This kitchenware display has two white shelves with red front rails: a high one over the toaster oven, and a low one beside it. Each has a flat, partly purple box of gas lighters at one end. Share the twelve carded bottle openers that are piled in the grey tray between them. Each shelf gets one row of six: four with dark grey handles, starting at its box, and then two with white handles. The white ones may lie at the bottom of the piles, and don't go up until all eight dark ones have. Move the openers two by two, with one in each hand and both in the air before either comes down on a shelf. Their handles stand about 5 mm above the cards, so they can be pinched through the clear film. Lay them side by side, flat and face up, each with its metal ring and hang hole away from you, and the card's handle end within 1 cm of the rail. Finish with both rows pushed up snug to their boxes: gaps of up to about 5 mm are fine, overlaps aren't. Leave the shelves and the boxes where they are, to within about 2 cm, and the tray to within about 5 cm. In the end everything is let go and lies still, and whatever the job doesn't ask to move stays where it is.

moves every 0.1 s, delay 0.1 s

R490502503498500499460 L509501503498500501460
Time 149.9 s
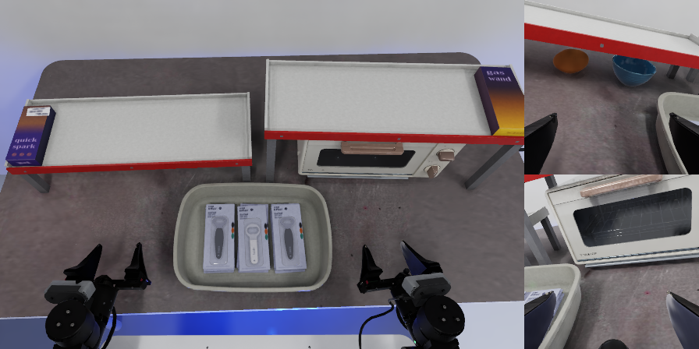C561 R562684314478519596595525517089 L426684312508519598598479496088

R480505505495500498460 L518503505495500502460
R476505508493503496461 L521502507493498502462
R478501510493505496480 L520496509494496502481
R478498511494505496491 L521488510494497502492
R477499511493504497500 L522486512494497502500
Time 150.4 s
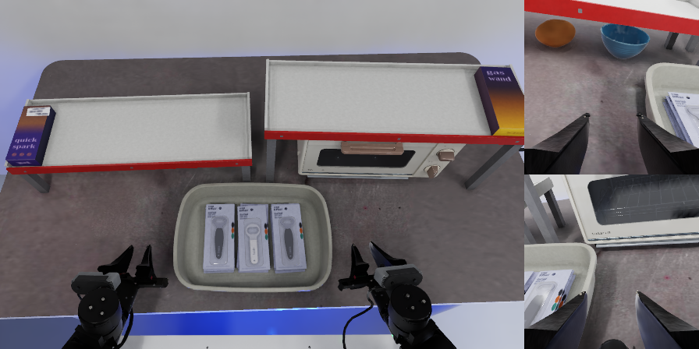C561 R549689316479535591597519516038 L438690314509537592599486497036

R475501510491504496500 L523489512492497502500
R474502510489504495500 L524491511491497502500
R474504509488504495500 L525492511491497502500
R475507508488503494500 L525495510489498503500
R475508507487503494500 L525496510489498503500
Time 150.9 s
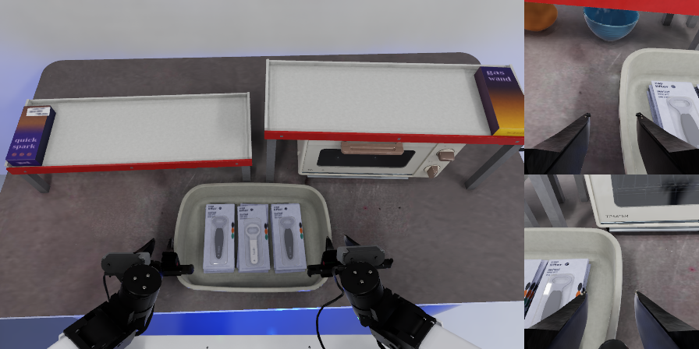C561 R537690319484551584599513511037 L449691318505553585600491499036

R475508507487503493500 L526496510489498504500
R475508507488503493500 L526497510489498504500
R475510507488503493500 L525497510489498503500
R486507504492503496500 L515496507494498501500
R488506503494502496500 L515496507495499501500
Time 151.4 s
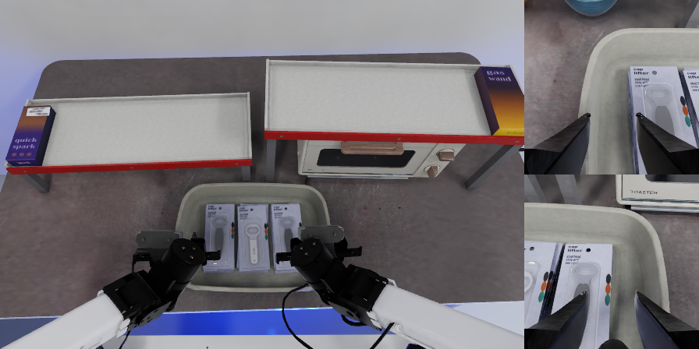C561 R524693323491567574600505508037 L459692321500568573600498502036

R486506503495502496500 L517497507495499501500
R483505504495501497500 L520496508496499500500
R488505504496502497500 L516496506497499500500
R490504503496502497500 L514495506497499500500
R492505502497501497500 L512494506
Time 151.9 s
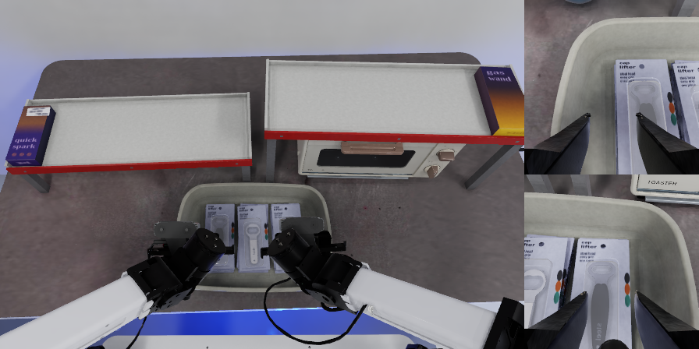C561 R518694324494572569600502507037 L465694323498573569600501502036

R493504502497501498500 L510495506498500500500
R493504502497501498500 L510495505
R493504501497501498500 L510495506499499500500
R493505501497501498500 L510495506499499500500
R496504500 L508494505
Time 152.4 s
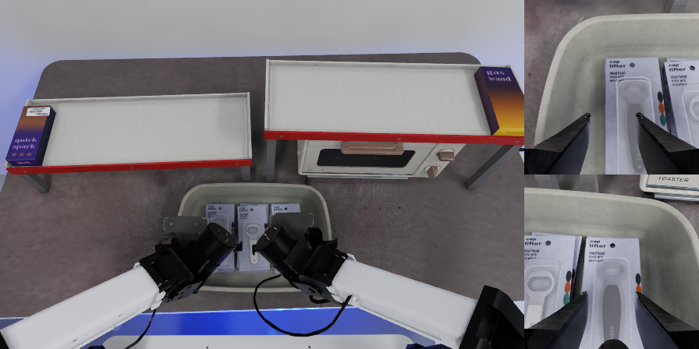C561 R515695325496574567600500506037 L468694324497575566600502502036

R498503500 L505493504
R499503500 L504494504
R499502500 L504494504
R499502500 L504494504
R499502500 L504493505
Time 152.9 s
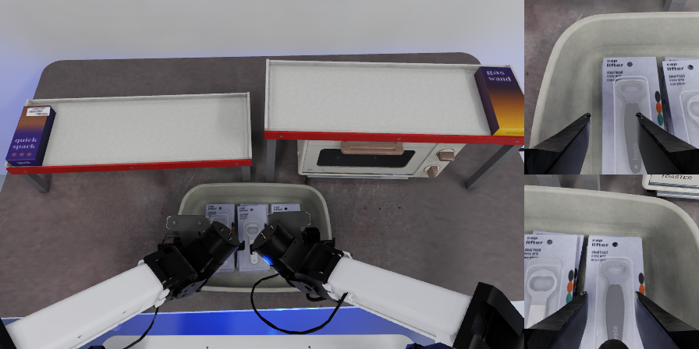C561 R514696325496575566600500506037 L469694324497575566600502502036

R500502500 L502495503
L500497502
hold
hold
hold
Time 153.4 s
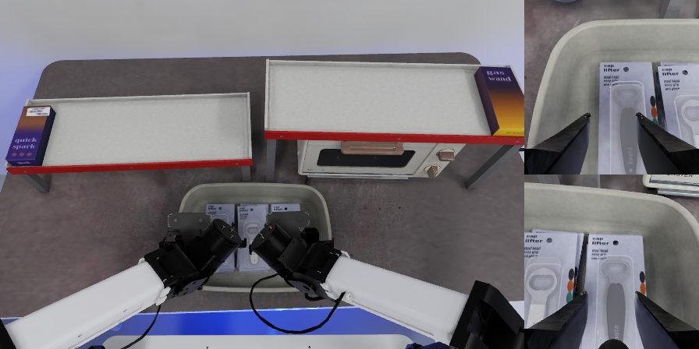C561 R514696325497575566600499506037 L470693324497575566600502502036

hold
hold
R502509499501500500510
R504519498501499500510
R505525497500499500507
R504525498
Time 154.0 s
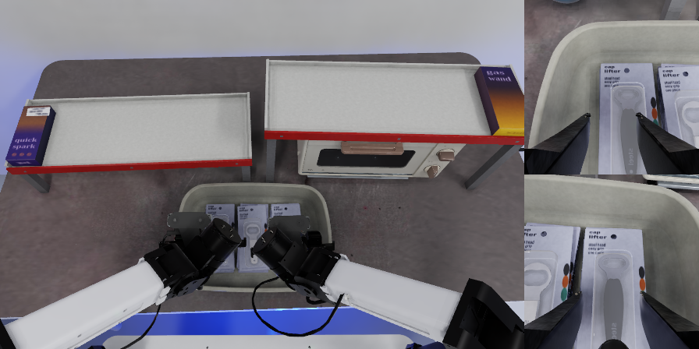C561 R516702324497575566600498506046 L470693325497575566600502503036

R501520500
R500516500
R499511501
R499510500
R499507500500499500460
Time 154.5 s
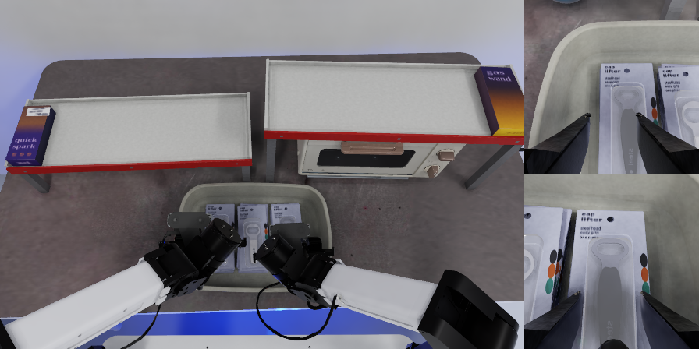C561 R516708324497575567600499506040 L470693325497575566600502503036

R500504499500499500460
R501503498499499500467
R501503498499499499484
R502502498499499499484
R502502498499499499484
R502491498
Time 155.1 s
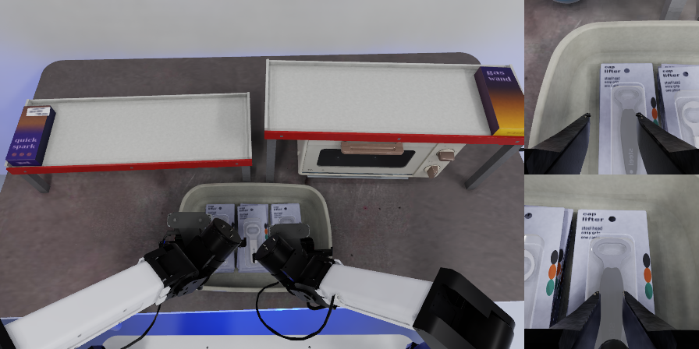C561 R516709324496574567600499506018 L470693325497575566600502503036

R503480499
R507468501
R511463504
R513463504
R510474502
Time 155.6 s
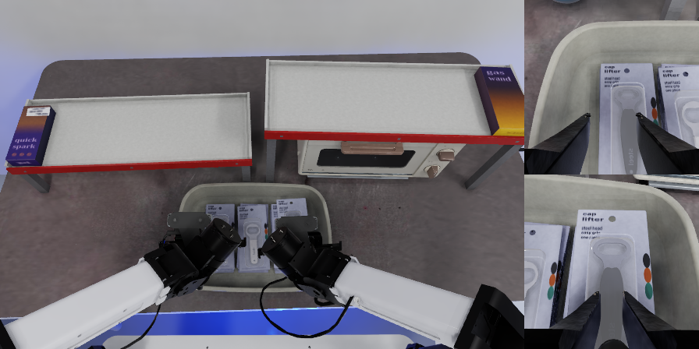C561 R520695325497575566600499506018 L470693325497575566600502503036

R510479502 L503507499
R511482502 L506512498
R510481504 L508514498
R508483504 L506512498
R506486503 L504510498
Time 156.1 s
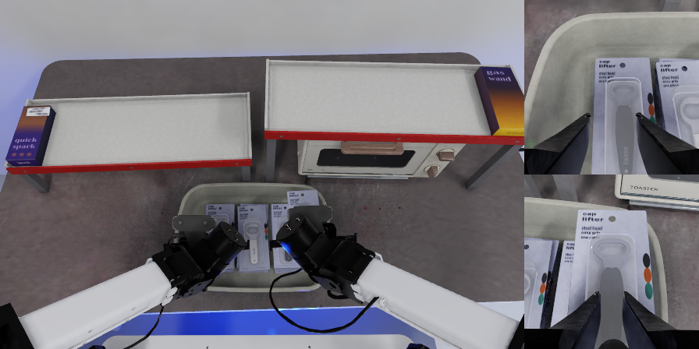C561 R525689325497575566600498506018 L472696324497575566600502503036

R504488503 L503508498
R503489502 L503508498
R503489503 L503507499
R503489503 L503507499
R503489503 L503507498
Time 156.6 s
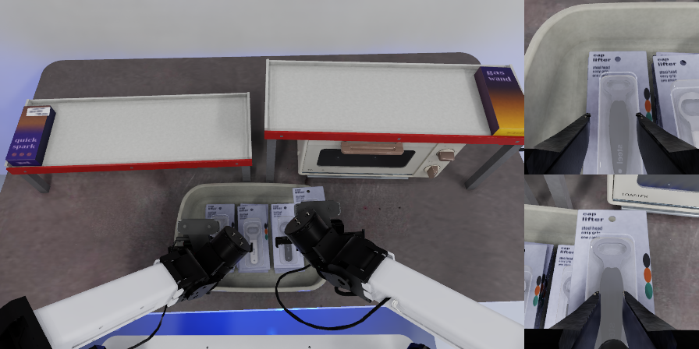C561 R528685326498575566600498507018 L473699324497575566600502503036

R501491503 L502506498
R499494503 L501504499
R498495502 L500502499
R498495502 L500502499
R498495502 L500502499
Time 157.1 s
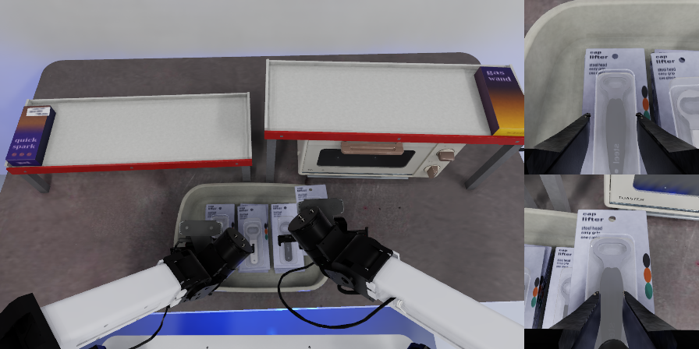C561 R529684326498576565600497507018 L474700324497575566600502503036

R498495502 L500502499
R499496502
R499498501
hold
hold
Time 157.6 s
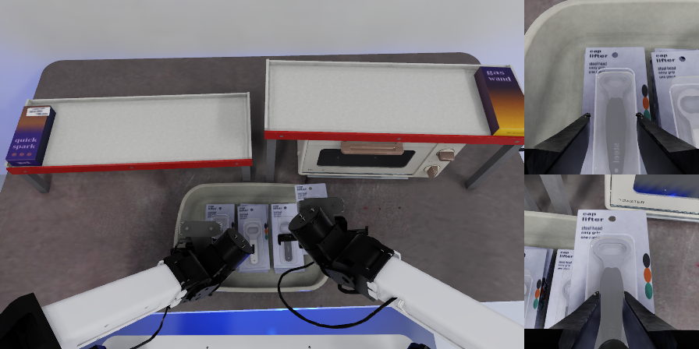C561 R528683326497575566600498507018 L474701324497575566600502503036

hold
R501492501 L502510502500500500511
R502485501 L504519504500500500511
R506481500 L504520503499500500506
R510482499 L503513502
R514484500 L501509501
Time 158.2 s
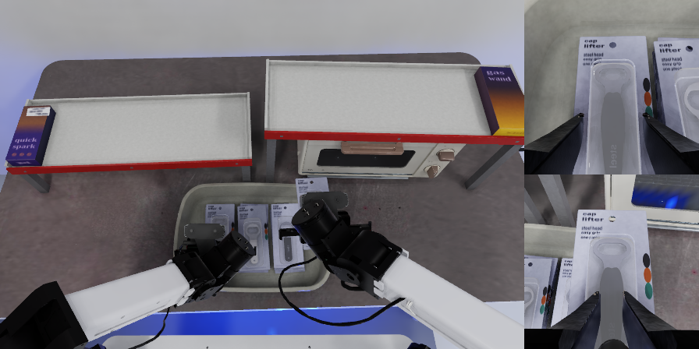C561 R530675327496574567600500506018 L474708324496575566600503503046

R515485500 L500509500
R516486500 L501505500500500499460
R516486500499500499490 L501502500500500499460
R517487501 L500502499499500500468
R517488501 L500502499499500500483
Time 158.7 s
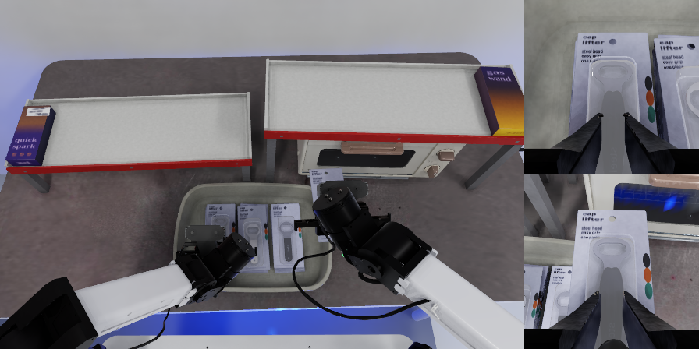C561 R537667328497574567600500505018 L475709325497574567600502503018

R518488501498500499490 L500502499499501500484
R518488501 L499502499499501500484
R518489501 L498491499
R517489500499500500490 L497480499
R517488500 L493471501
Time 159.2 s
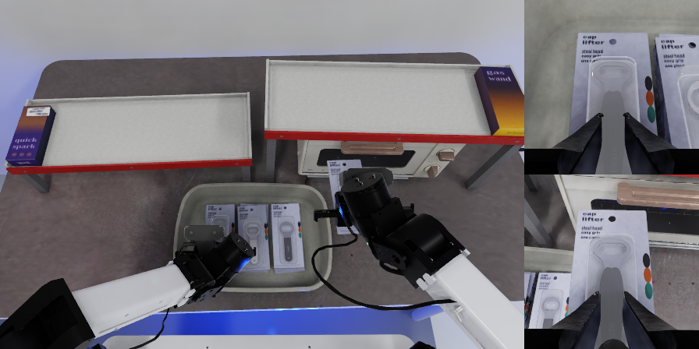C561 R545661330497574567600500504018 L474707324497575565600502503018

R517488501 L491469504
R517488501 L484472504
R516489501499500499490 L481475504
R518487502 L475476505
R521486503 L472476506
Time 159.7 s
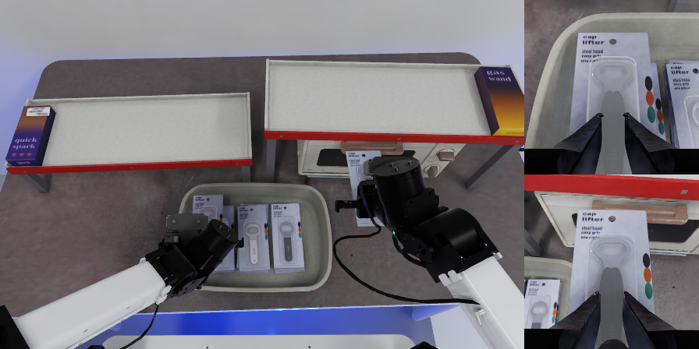C561 R553654331498574567600500503018 L466694326497575566600501504018

R522486504499500500490 L469476507
R513492502 L479485504
R513494504 L479486503
R517494508 L475483504
R521491511500500500490 L468478506
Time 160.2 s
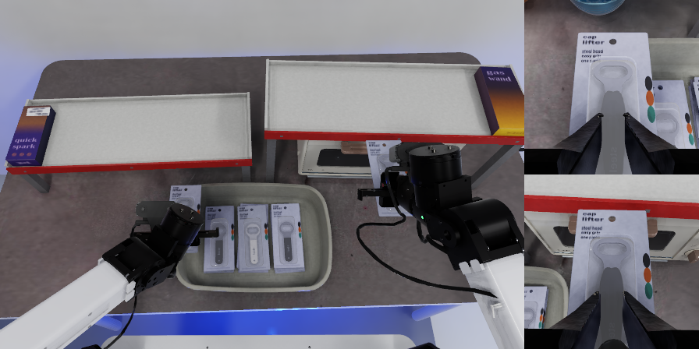C561 R563649334499574567600500501018 L453686328497576565600501504018

R513494507 L480484504
R512497510 L481483506
R515498514499500501490 L476481508
R519498518 L468477510
R512498512 L480482507
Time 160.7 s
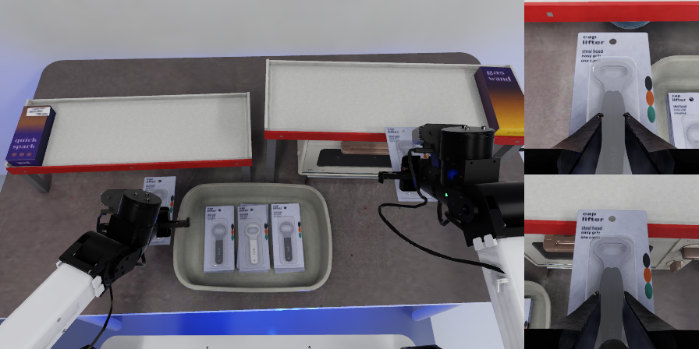C561 R572647341501575567600500499018 L438678331496576565600501505018

R511499513 L481485511502502500490
R513499518 L477487516
R517500522500500501490 L470483521
R510501515 L482487515
R510499515 L483490518
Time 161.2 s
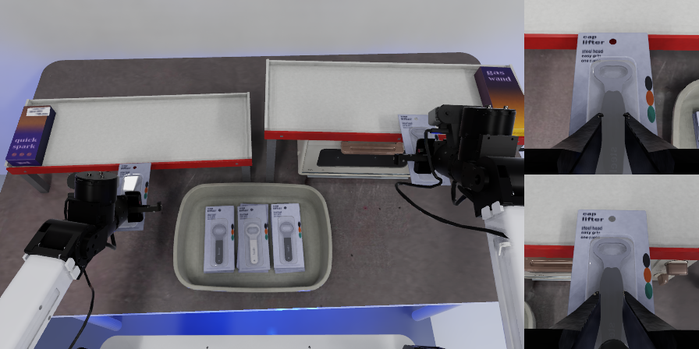C561 R578646349501575566600500498018 L427675336496576564600501505018

R513499518 L480492524
R517501522501500501490 L474491530
R510501515 L484491522503502500490
R510499515 L485491522503502500490
R513499518 L481491527503502500490
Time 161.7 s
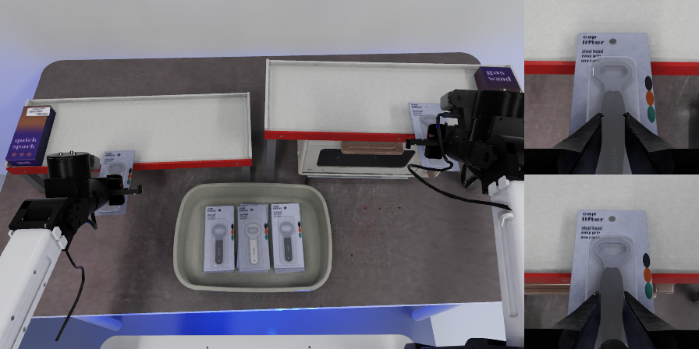C561 R584646356501574567600501498018 L418675345496577563600500505018

R517501522 L475493532503501500490
R510502515 L484492523504502500490
R510501514 L485492523504502500490
R513500517 L481491527503502500490
R517502521 L475493532503502500490
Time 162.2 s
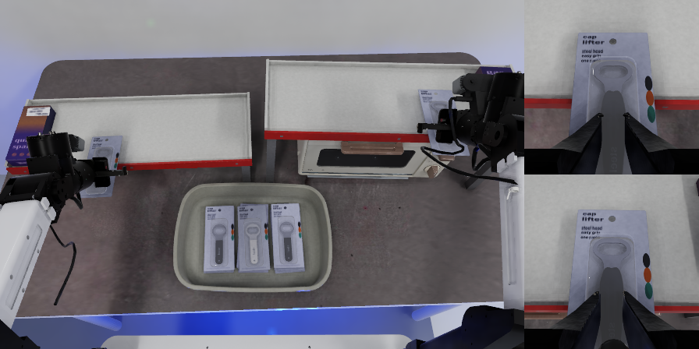C561 R592645365501574568600501497018 L407675356496577563600500506018

R510504514 L483494522503502500490
R510503514 L484494522502502500490
R512502517 L481492527502502500490
R516504519 L476493530503502500490
R510505513 L483496521
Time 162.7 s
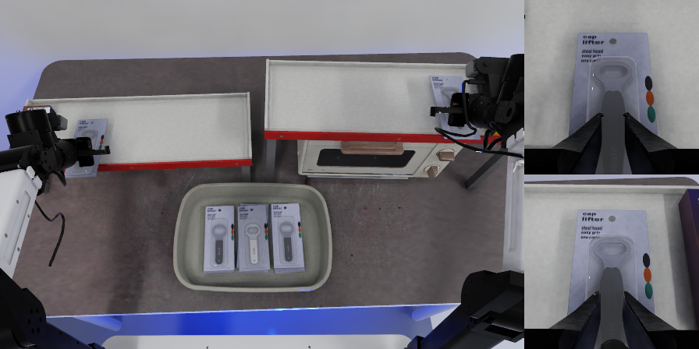C561 R599646374501574568600500497018 L396675368496577564600500506018

R508503511 L487495518
R506502511 L489494517
R507504510 L488495516
R505505508 L491496513
R504504506 L493495511
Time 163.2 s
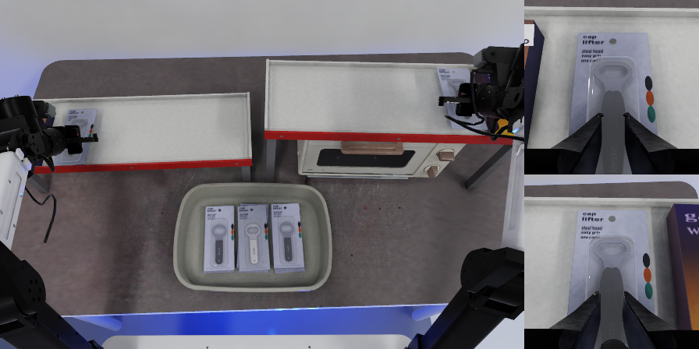C561 R603646379501574568600500497018 L390675374497577564600500506018

R503504505 L495494510
R502504505 L495495509
R502504505 L495495509
R501504504 L495495508
R502505504 L496495508
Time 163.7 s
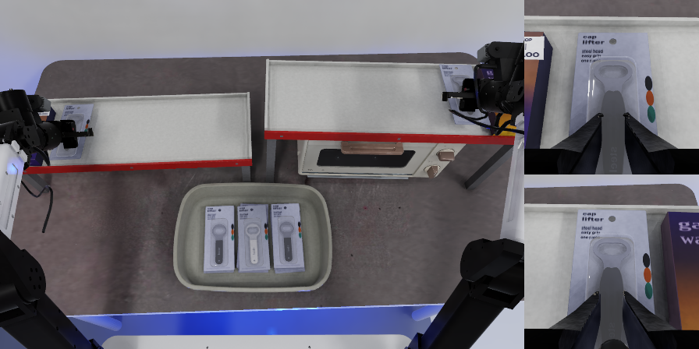C561 R605646381501574568600500498018 L387675377497577564600500505018

R500505503 L498495507
R499505502 L500496505
R498504501 L501496503
R498503501 L500495503
R498504500 L501495503
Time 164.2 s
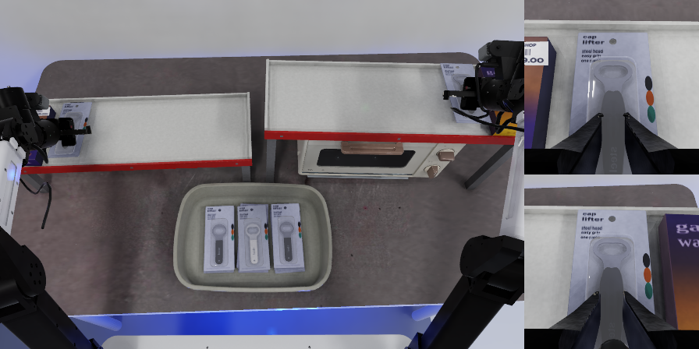C561 R606646382501574568600501498018 L386675378497577564600500505018

R498504500 L501495503
R499504500 L501496502
R500503500 L500497502
R500502500 L499498502
L499498501
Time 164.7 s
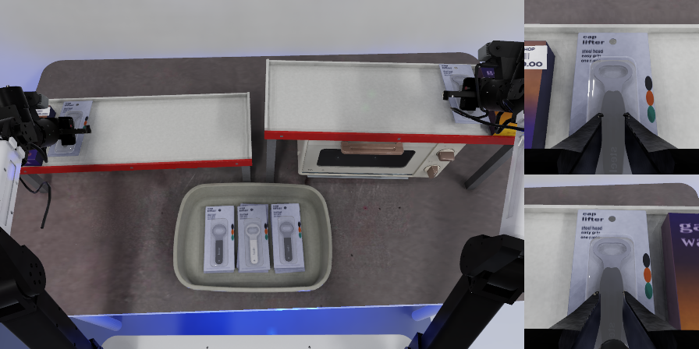C561 R605647382500574567600502498018 L387674379498576565600499504018

hold
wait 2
R504508500 L493511501
R507515499 L487518502
R509515500 L485523501
R508508501 L489520501
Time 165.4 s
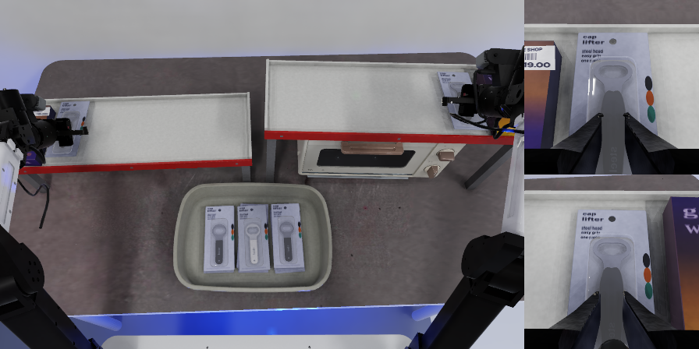C561 R607653381499576565600502498018 L382679379497576565600499505018

R505502502503499498490 L493514501501500501490
R504502501 L496511500
R502503499 L498510498
R502501497 L498507496
R502501496 L499506493
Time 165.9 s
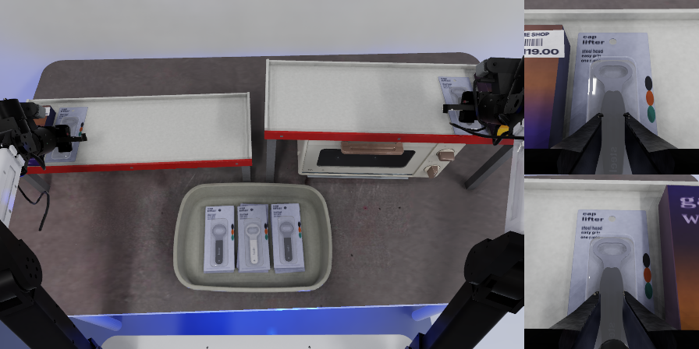C561 R609655381500574567600501499018 L380682380497574568600501504018

R502500495 L499507491
R502500495 L499507491
R501500496 L499507493
R501500497 L500506494
R501500497499501500514 L500506495497500499514
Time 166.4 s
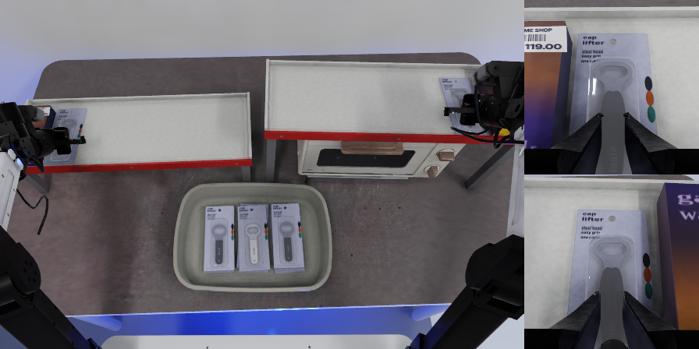C561 R609655380500573568600501500018 L380683378497573568600500504018

R501500497498501500512 L500506495497500499511
R501497497498501500509 L500503495497500499509
R501493498 L500499496
R502495499 L500500496
R502498500
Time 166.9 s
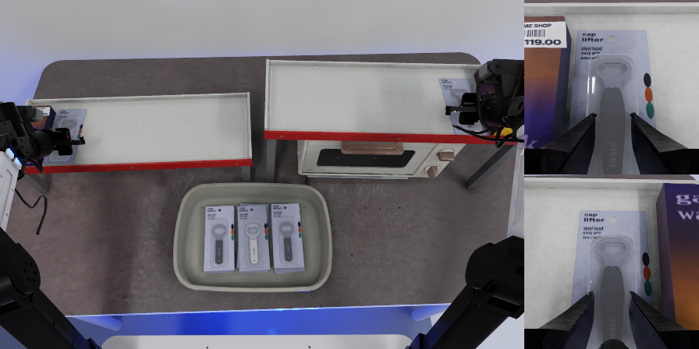C561 R609653379499574567600501499028 L380682377498575566600499504028

hold
hold
hold
hold
hold
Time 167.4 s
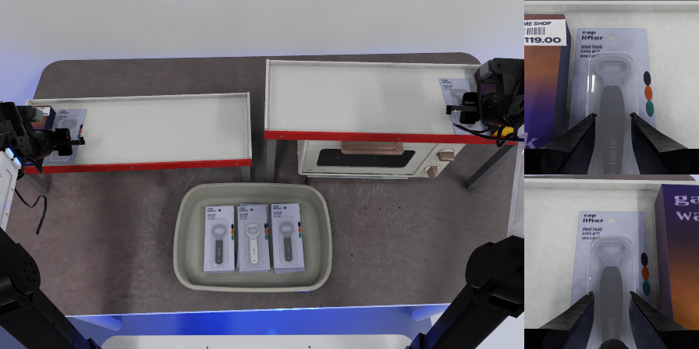C561 R609653379500575567600501499028 L380683377498575566600499504028

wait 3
L499501500
L499503500
L500502500500500500472
L500502500500499500472
L500502500500500500484
